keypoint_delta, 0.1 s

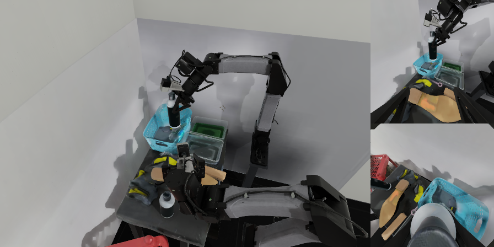R -51 589 721, -62 74 -26, -31 6 95, 47. L -11 586 448, -14 18 97, 99 -1 14, 85. Camera 821, 0 69 73, 100 0 0

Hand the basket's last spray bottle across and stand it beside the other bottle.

R507480465503494503519487416 L497503503500499503492500497
